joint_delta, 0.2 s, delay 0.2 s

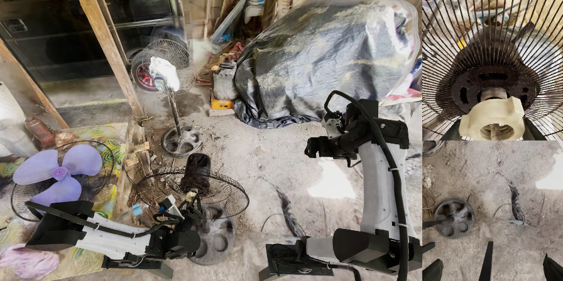R joints -14 78 99 -84 -6 -10, 279 -356 299, 46 1 -89, -2 -100 -2, 92. L joints -89 70 17 18 -77 -78, 168 97 137, 98 -17 -13, -3 -73 69, 54. Camera -122 0 812, 66 4 -75, 3 -100 -2

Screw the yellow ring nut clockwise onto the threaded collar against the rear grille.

L529511501536525548459
